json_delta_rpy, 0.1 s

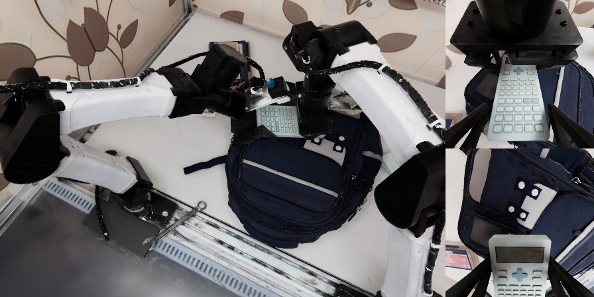R 312 -8 154, 15 -6 -99, -89 -44 -11, 78. L 270 73 166, 41 -70 -59, -90 -43 -11, 92. Camera -122 2 706, 44 22 -87, 43 -90 0

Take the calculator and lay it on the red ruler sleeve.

{"right": {"grip": 0.69}, "left": {"position": {"x": 0.5, "y": -1.3, "z": -0.9}, "rotation": {"roll": 0.1, "pitch": 0.2, "yaw": 0.0}, "grip": 1.00}}
